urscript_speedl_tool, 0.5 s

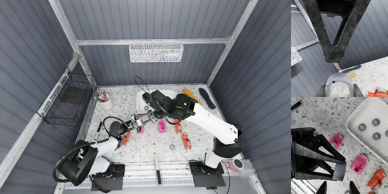R 28 554 335, -35 83 43, 75 -3 66, 30. L 8 608 348, 91 -26 32, 41 52 -75, 35. Camera 886, -1 77 63, 100 1 0

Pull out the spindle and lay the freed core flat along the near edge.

speedl(in_tool([0.025, 0.031, -0.043, 0.33, 0.18, -0.56]), a=5) # right
rq_move(175) # right
speedl(in_tool([0.000, 0.000, 0.000, 0.00, 0.00, 0.00]), a=5) # left
rq_move(255) # left
